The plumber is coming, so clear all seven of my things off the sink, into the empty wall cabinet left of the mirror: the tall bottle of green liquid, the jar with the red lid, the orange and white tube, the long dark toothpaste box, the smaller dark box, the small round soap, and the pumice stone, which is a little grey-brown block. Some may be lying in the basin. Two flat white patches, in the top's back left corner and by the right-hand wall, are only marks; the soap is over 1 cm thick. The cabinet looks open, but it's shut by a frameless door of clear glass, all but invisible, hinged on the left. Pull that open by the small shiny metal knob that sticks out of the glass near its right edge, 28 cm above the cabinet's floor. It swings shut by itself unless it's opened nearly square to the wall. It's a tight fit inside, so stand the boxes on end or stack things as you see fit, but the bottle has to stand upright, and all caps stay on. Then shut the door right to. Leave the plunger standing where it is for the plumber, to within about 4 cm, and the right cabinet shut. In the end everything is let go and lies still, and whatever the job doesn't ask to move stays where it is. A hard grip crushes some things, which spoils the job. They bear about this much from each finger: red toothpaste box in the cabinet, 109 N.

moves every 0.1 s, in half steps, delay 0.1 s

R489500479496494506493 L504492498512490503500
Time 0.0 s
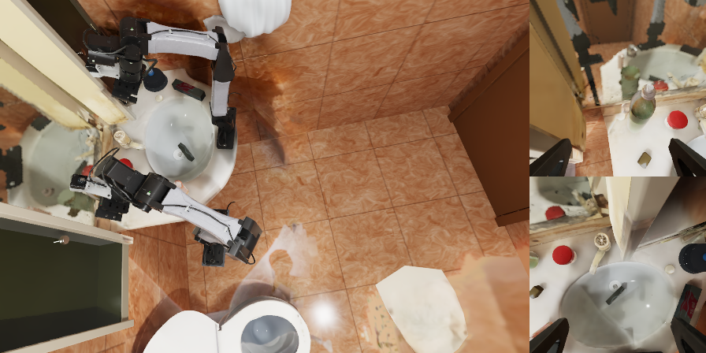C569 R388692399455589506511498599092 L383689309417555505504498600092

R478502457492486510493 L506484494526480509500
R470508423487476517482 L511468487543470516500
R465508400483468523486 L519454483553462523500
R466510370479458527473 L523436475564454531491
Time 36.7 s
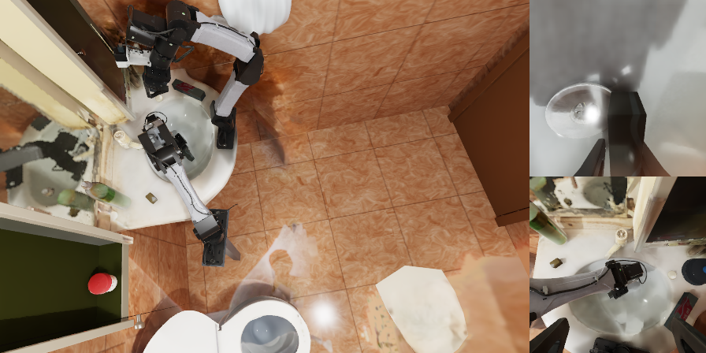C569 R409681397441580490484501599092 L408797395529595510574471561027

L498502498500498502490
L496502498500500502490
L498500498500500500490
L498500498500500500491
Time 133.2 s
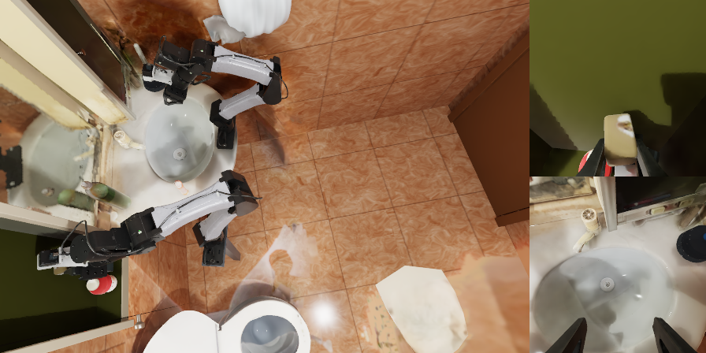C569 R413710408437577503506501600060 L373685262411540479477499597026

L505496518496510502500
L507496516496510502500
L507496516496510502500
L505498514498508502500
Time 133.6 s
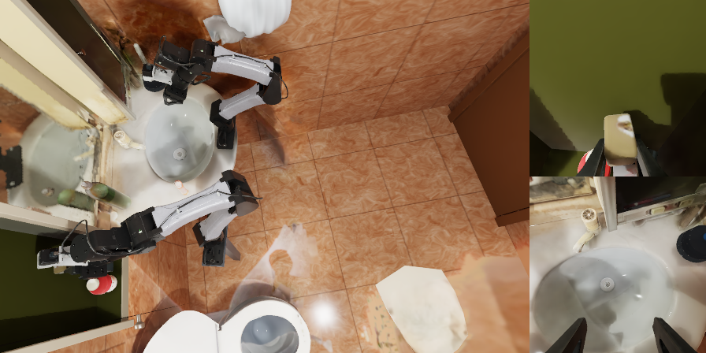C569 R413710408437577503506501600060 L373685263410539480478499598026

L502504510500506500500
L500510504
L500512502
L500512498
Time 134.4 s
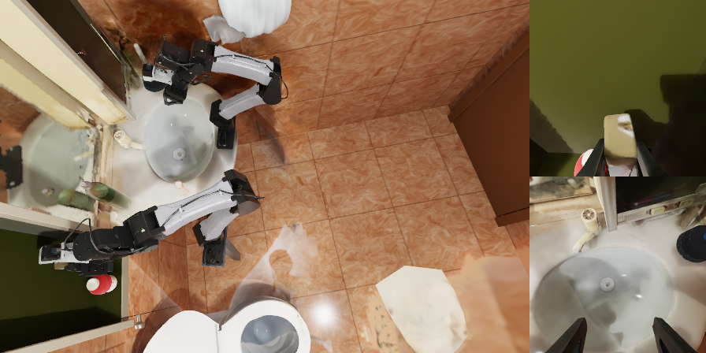C569 R413710408437577503506501600060 L374684265409538484482500598026

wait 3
L498508500500500494500
L498516500499502488500
L494520498501504482500
L490518498501504480500
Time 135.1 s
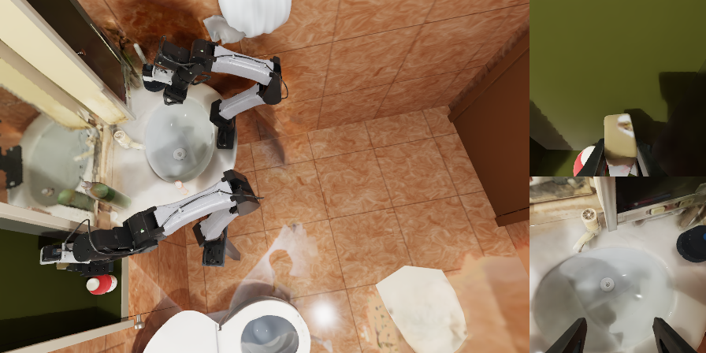C569 R413710408437577503506501600060 L374687265410542484483500598026

L486498497499504484500
L484480497496506490500
L484474497494504496500
L484480499494504500500
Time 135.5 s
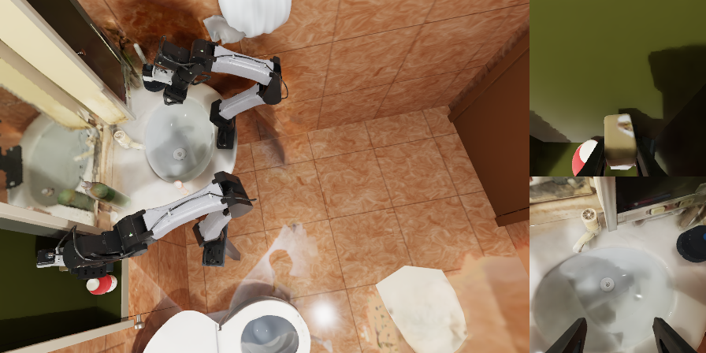C569 R413710408437577503506501600060 L371690264415551487484500599026

L488488501
L490492500
L490496502
L490502502
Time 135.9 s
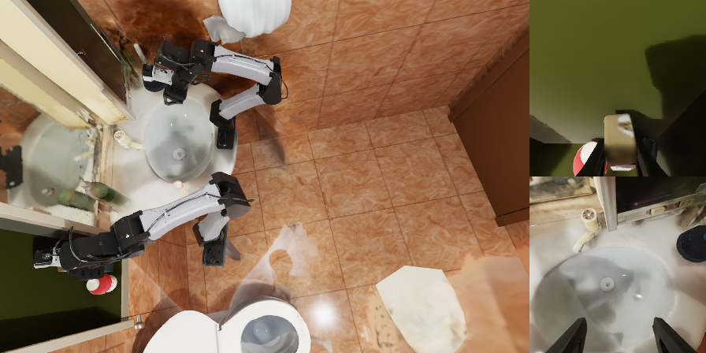C569 R413710408437577503506501600060 L371691264416552487485501599026

L492506502
L492502500
L494502500498500504500
L498506502
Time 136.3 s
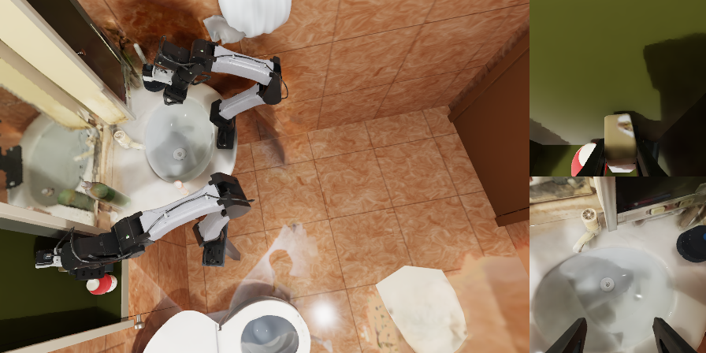C569 R413710408437577503506501600060 L370693264415551487485501599026

L498506502
L500506504
L500504504
L500504504
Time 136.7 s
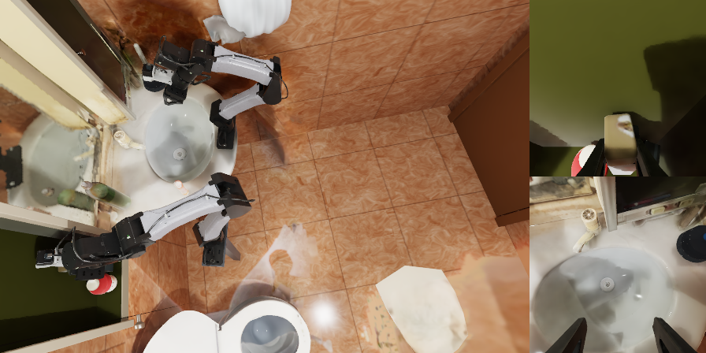C569 R413710408437577503506501600060 L370693264415550487485501599026

L500504504
L500504504
L500506502
L502504500
L502504498
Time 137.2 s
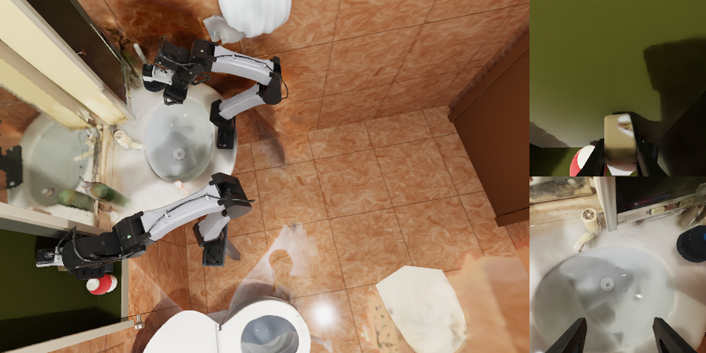C569 R413710408437577503506501600060 L370693264414550487486501599026

L502504498
L500504498
L502504498
hold
L500504500500500498520
L500504500500500498520
L500500500500500498514
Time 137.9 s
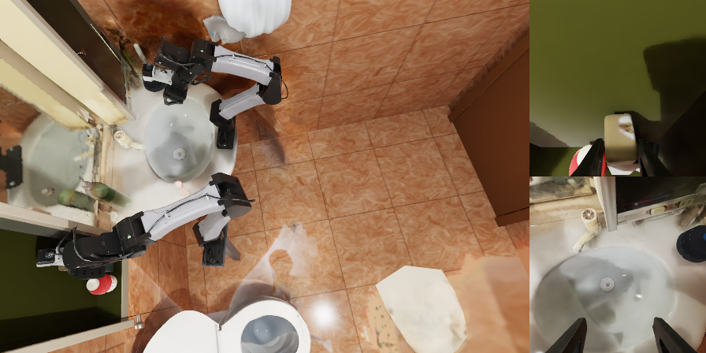C569 R413710408437577503506501600060 L370694264415551487486501599038

L498494500
L498492498
L496490498
L516492505500502498500
L535494514504504492500
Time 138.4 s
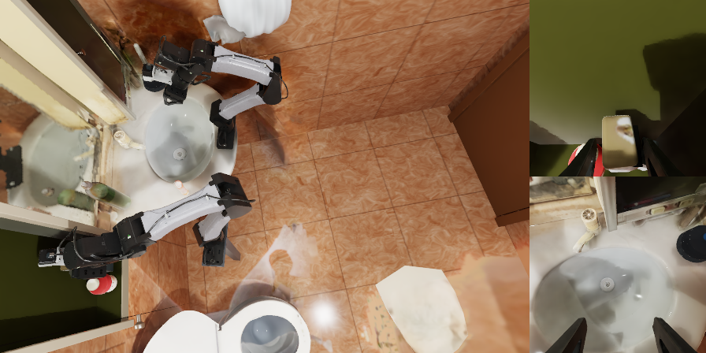C569 R413710408437577503506501600060 L371695265416552488486500599045

L557474513502502494500
L573446510496500502500
L591438514492498508500
L601448521490498508500
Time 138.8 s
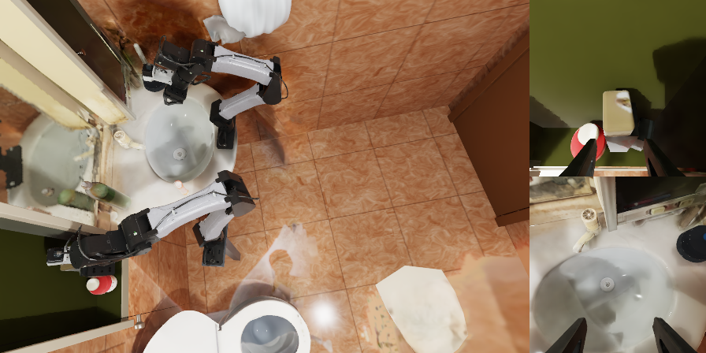C569 R413710408437577503506501600060 L378694266418556487484501599045

L594468537492500506500
L582482546494504506500
L563494559500512510500
L549504568505516512500
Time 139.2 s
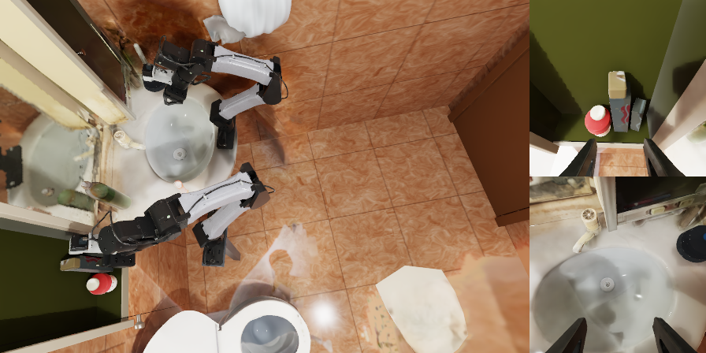C569 R413710408437577503506501600060 L393686270415549482482505598045

L527510597511534519518
L512502622515548527518
L493504637520558533526
L481492643522564541517
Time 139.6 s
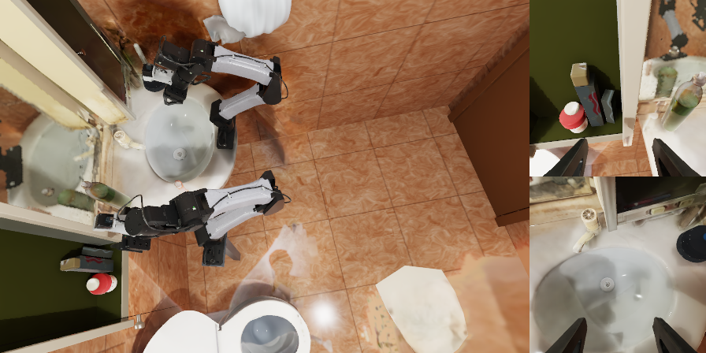C569 R413710408437577503506501600060 L399689289409541504505501600069

L464482628522558547517
L451468607521546551509
L436466587521536551505
L430466582521530553500
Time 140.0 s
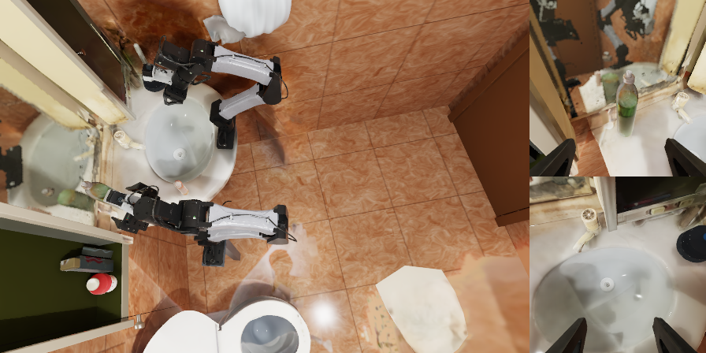C569 R413710408437577503506501600060 L394695308411529535535496593085

L427476568518522549500
L431482561516518547500
L436480541514512549500
L439476527514506549500
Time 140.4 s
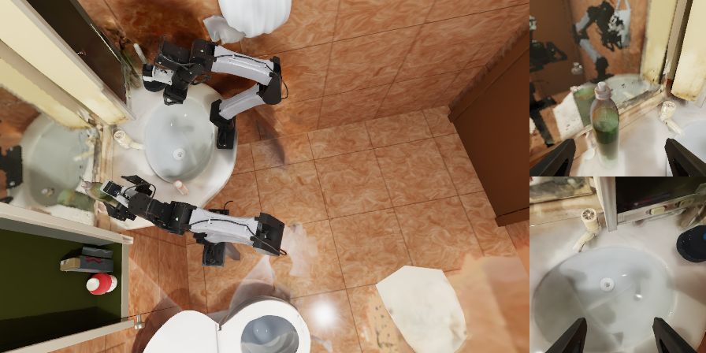C569 R413710408437577503506501600060 L384702319414517548548496587085

L446484511512502543500
L454488500510502538500
L464492492508500532500
L471490489505500528500
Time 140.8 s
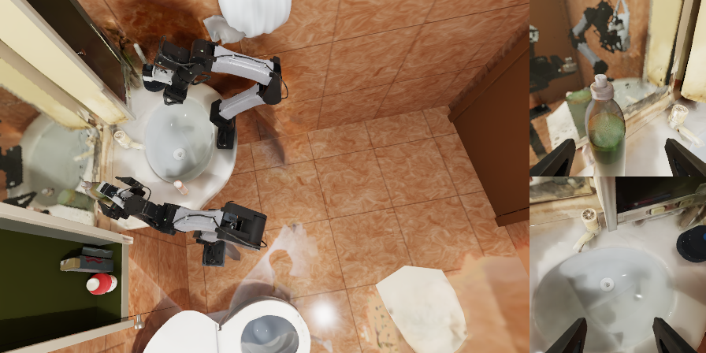C569 R413710408437577503506501600060 L374712322414512549549498587085

L482488491505500522500
L490492492505502516500
L498482494503502514500
L502480496503502514500
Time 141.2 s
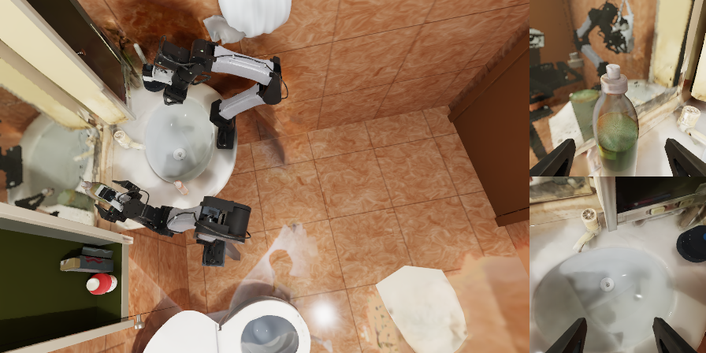C569 R413710408437577503506501600060 L370716320413509548548499588085

L504478498503502512500
L504482498502502510500
L504484498502502510500
L504486498502502510500
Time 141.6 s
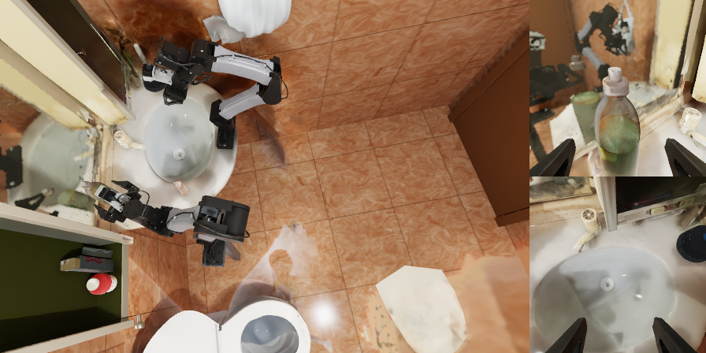C569 R413710408437577503506501600060 L370715320412507548548499588085

L504488498502502508500
L502492498
L500496500
hold
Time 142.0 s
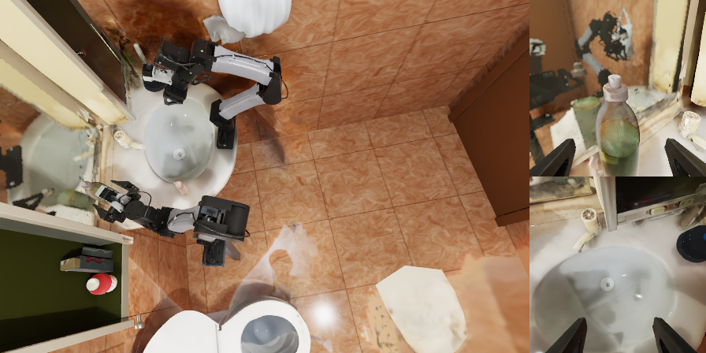C569 R413710408437577503506501600060 L370713320413503548548501587085

hold
L500504500
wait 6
L492496500500498504500
L484488503503498512500
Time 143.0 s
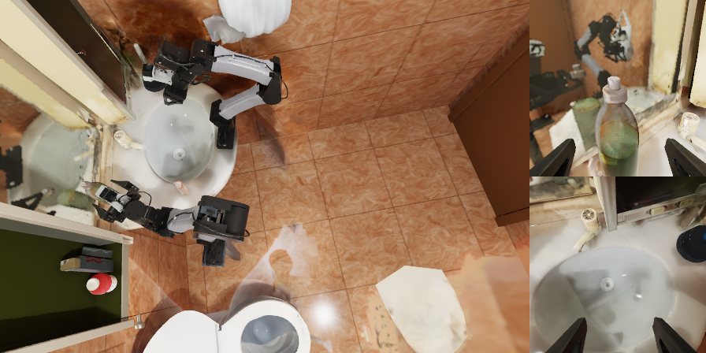C569 R413710408437577503506501600060 L370713320413502549549500587085

L471498511503498512500
L463502516503498512500
L457508520502498510500
L455504524503498512500
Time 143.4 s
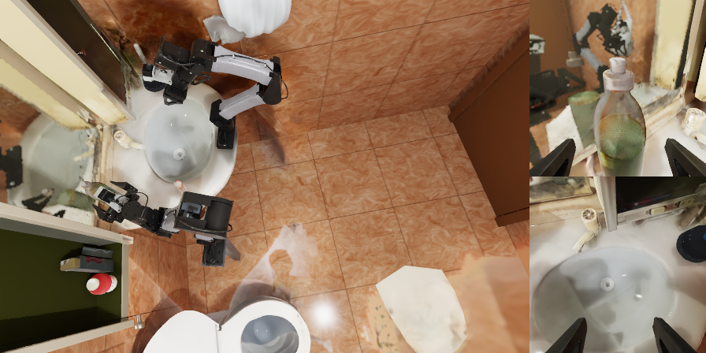C569 R413710408437577503506501600060 L366721322413507549549499587085

L453492522503496514500
L453480520503496516500
L457472516503496518500
L463476514503498514500
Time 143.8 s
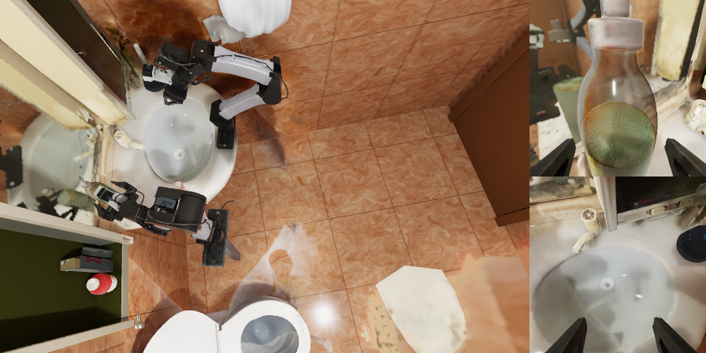C569 R413710408437577503506501600060 L362727324414509550550498587085

L473474511503498512491
L478468509503498514491
L482464509503498514482
L482468507503498512482
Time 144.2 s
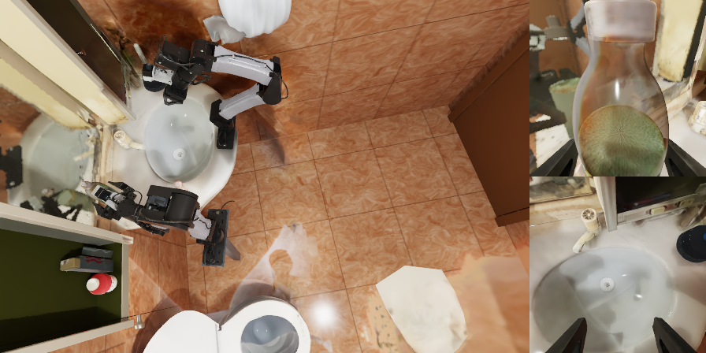C569 R413710408437577503506501600060 L360728325414509550550498587075

L484468507503496512482
L484468507503496512482
L486474505500498510482
L488476503500498510482
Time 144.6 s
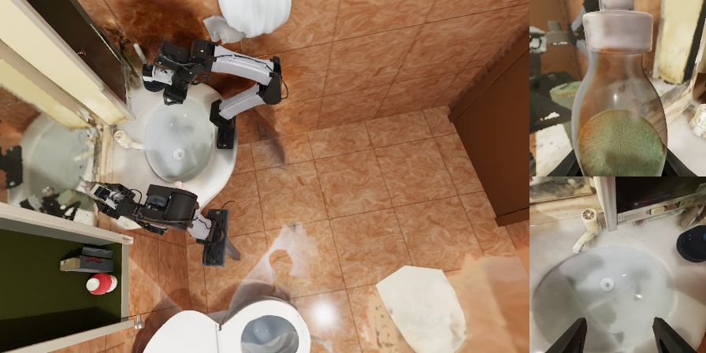C569 R413710408437577503506501600060 L359727326413507549549499587057

L492476500500498508491
L494476500500498508491
L496476500500500506491
L496474500500500502490
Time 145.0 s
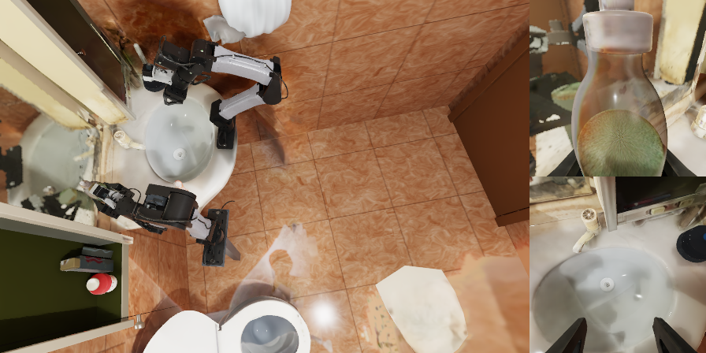C569 R413710408437577503506501600060 L358727326413508549549499587057

L498466500
L500460500
L504466498500500500490
L504470500498500498490
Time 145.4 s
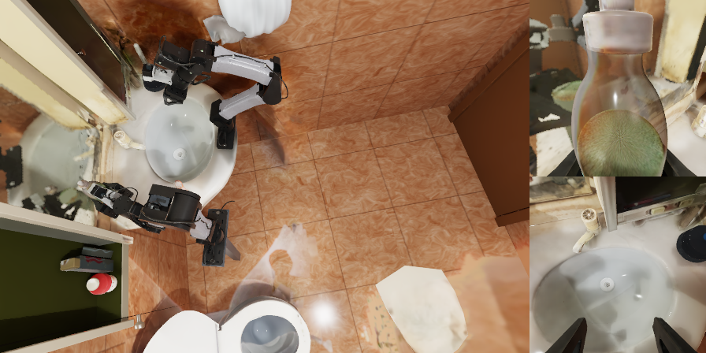C569 R413710408437577503506501600060 L358727326413511548548498588057

L504444500
L502420502500502502490
L500382504502502510490
L496344506505504524490
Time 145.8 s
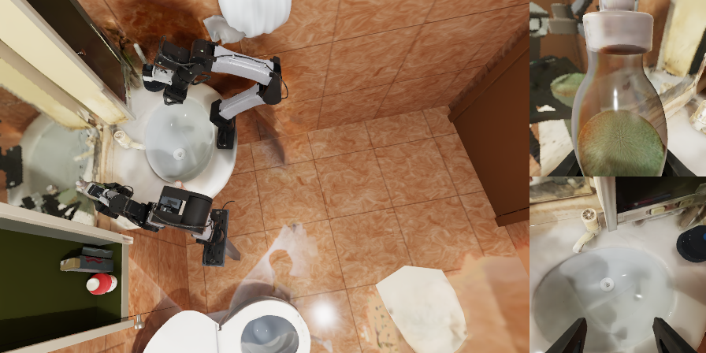C569 R413710408437577503506501600060 L358727325414521547547495588057

L494332504507502530490
L494328504508502534490
L518346495507500528490
L541366488505498518490
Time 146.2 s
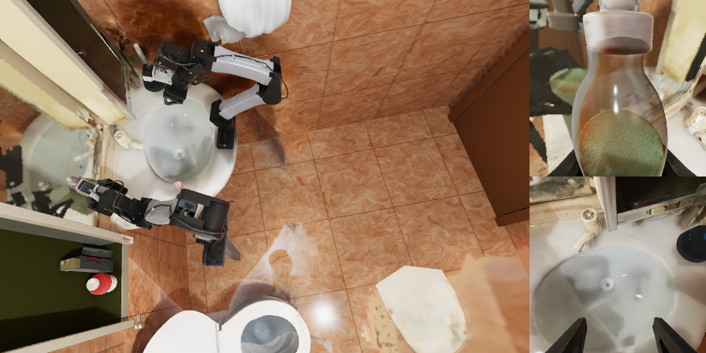C569 R413710408437577503506501600060 L358718325415524546546494589057

L573366476505496516490
L591356470505494514490
L602344457505490520490
L606338447507488524490
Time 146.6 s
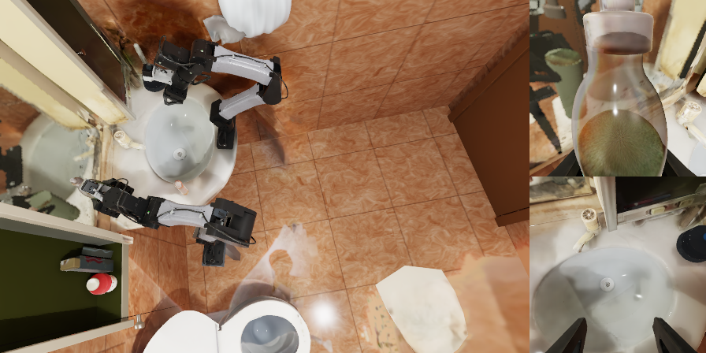C569 R413710408437577503506501600060 L369709320414530542542494590057

L607346431507482526490
L606358419505476524490
L593374403503464524490
L585382398501458526490
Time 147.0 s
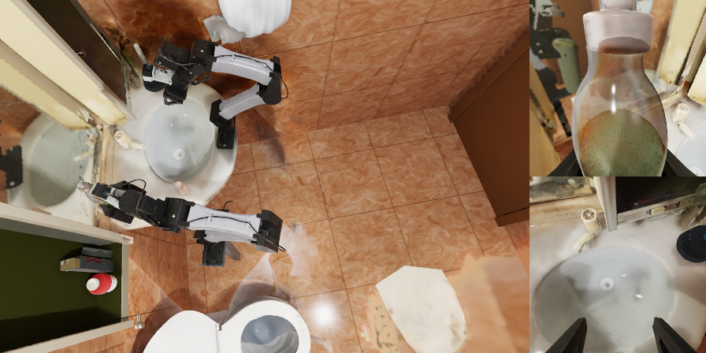C569 R413710408437577503506501600060 L387692308409527531530495595057

L567390391497450528490
L554392383494442532490
L534392376488438535490
L520388371484436539490
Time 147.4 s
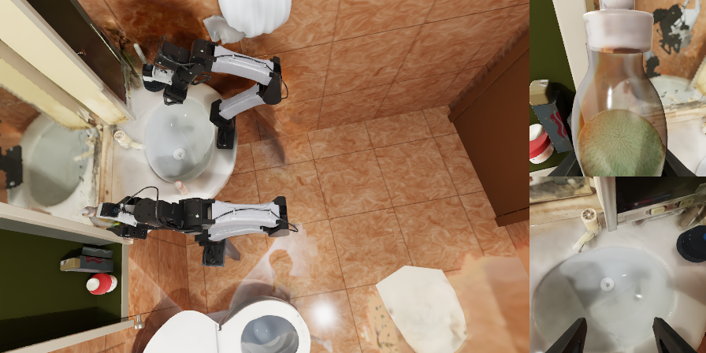C569 R413710408437577503506501600060 L395687291404526505504496600057

L505390364480436539490
L493386364474440539490
L483388363472446539490
L479384361466450542490
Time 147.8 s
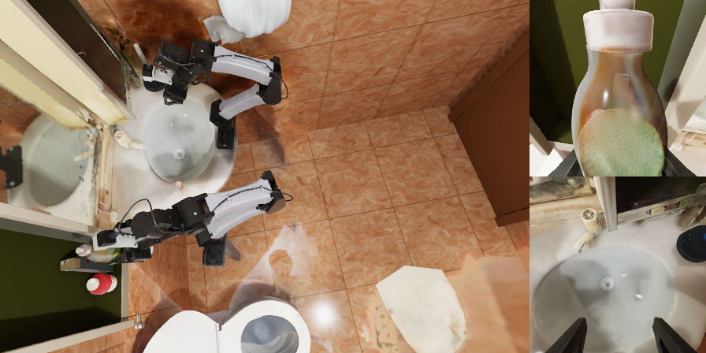C569 R413710408437577503506501600060 L396688268410530469467499594057

L486386369464456542490
L488394380464462540490
L491406406468474536490
L492422426469480530490
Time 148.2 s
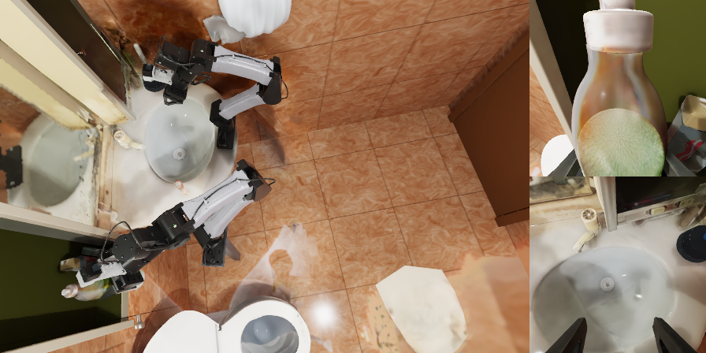C569 R413710408437577503506501600060 L393688247421529446444502583057

L496420456471490527490
L497416478471496529490
L498408490469500530490
L498406494470502532490
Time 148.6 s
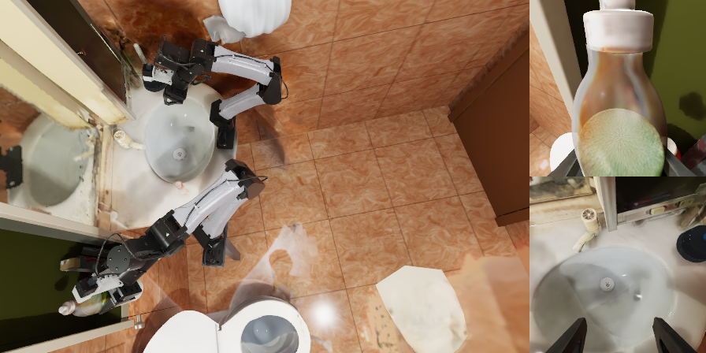C569 R413710408437577503506501600060 L393690241425530441439502579057

L498408494469502530490
L498410494469502530490
L496412496471502529490
L496416500473502527490
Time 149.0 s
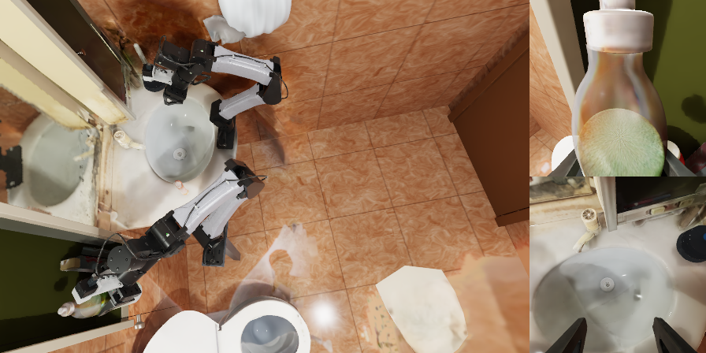C569 R413710408437577503506501600060 L393689240425527440438503578057

L496424502477502525490
L496432502479502523490
L494446500483502519490
L494460500489502513490
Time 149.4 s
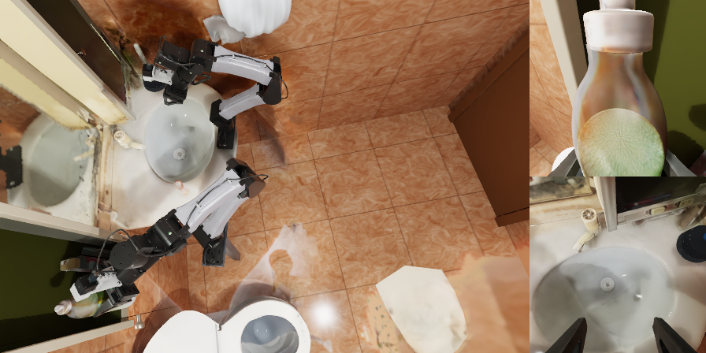C569 R413710408437577503506501600060 L393682240423517438438505578057

L494470500492502510490
L496476500492502508490
L496476498492502508490
L496476498492500508490
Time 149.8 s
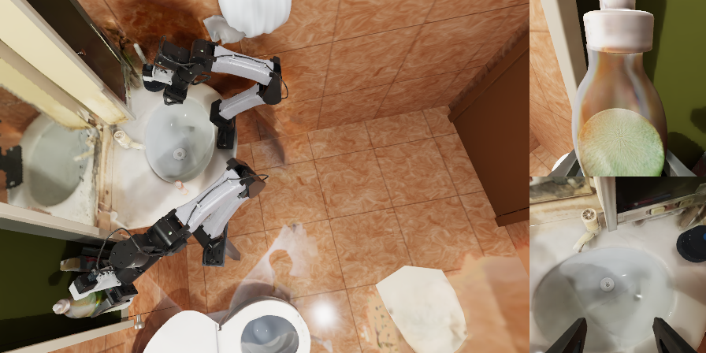C569 R413710408437577503506501600060 L393682240423517439438505579057

L496476498492500508490
L498476496492500508490
L500476494492498508490
L498476496492500508490
L498476496492500508490
L498476496492500508490
L498474496492500508490
L490470490490498510490
L481466485489496513490
L463472480489496511490
L449478474489496511490
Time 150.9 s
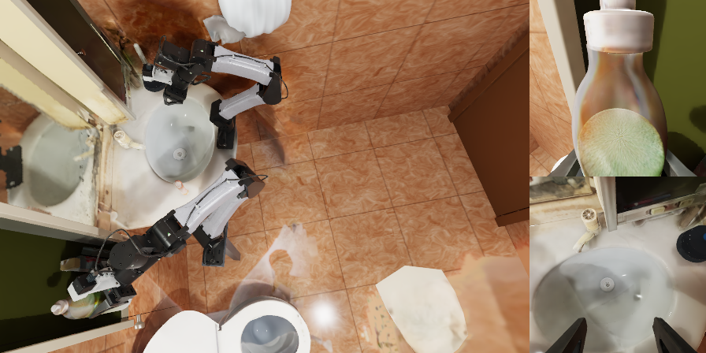C569 R413710408437577503506501600060 L391682239423516439439505579057

L437488475490496508490
L433492475490496508490
L441496475490496510490
L451498476491496512490
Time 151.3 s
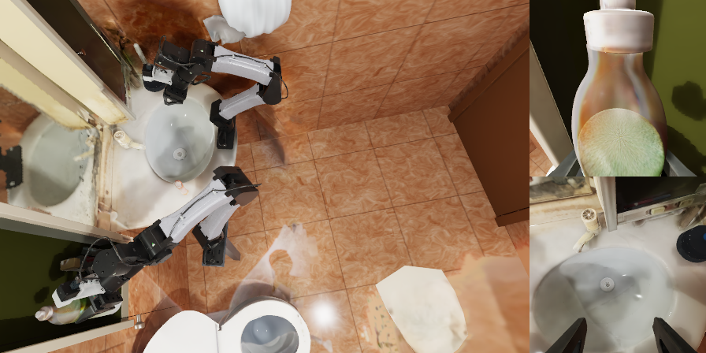C569 R413710408437577503506501600060 L380687236422519441441506580057

L465500480489494513490
L473502485491494512490
L481500489491494512490
L486498491491496512490
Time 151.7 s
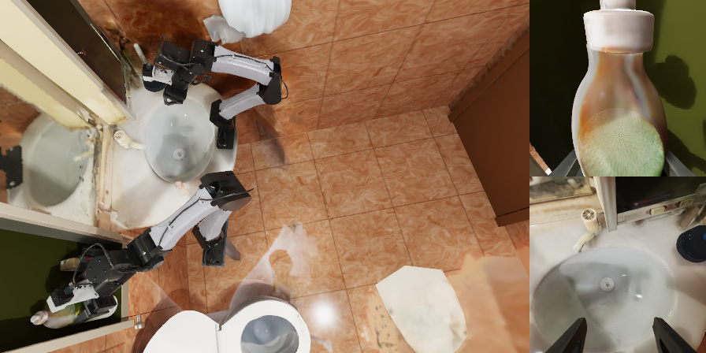C569 R413710408437577503506501600060 L376693234422519440440506580057

L490496492490496510490
L492496492492496510490
L492492494492496510490
L494496494494496508490
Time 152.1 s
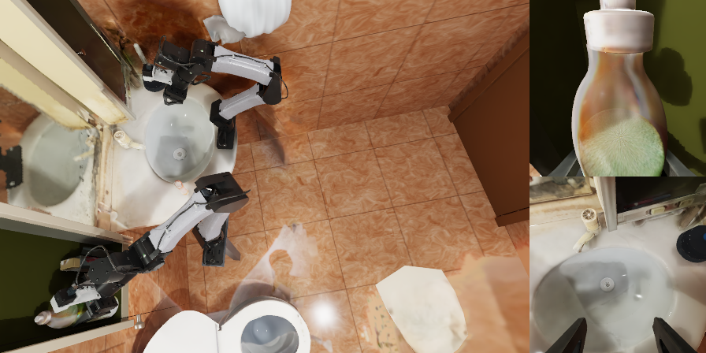C569 R413710408437577503506501600060 L375697233422518440440506580057

L496496494496494506490
L496496496496496504490
L496496496496496504490
L496496496498496504490
